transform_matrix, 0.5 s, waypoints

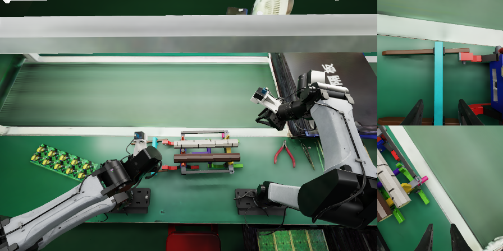R 279 -253 181, 21 44 -88, 84 -54 -7, 24. L 153 169 86, 50 -8 -86, 6 -99 13, 46. Camera 3 5 773, 38 2 -92, 1 -100 -2
right matrix: 0.506 0.837 0.208 0.279 0.719 -0.542 0.436 -0.253 0.478 -0.071 -0.876 0.181; gripper: 0.024
left matrix: 0.864 0.058 0.500 0.153 0.114 -0.990 -0.082 0.169 0.490 0.128 -0.862 0.086; gripper: 0.046

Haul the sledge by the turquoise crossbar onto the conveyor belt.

right matrix: 0.511 0.835 0.206 0.279 0.718 -0.546 0.433 -0.254 0.474 -0.073 -0.878 0.181
left matrix: 0.865 0.025 0.501 0.165 0.109 -0.984 -0.138 0.160 0.490 0.174 -0.854 0.065; gripper: 0.034
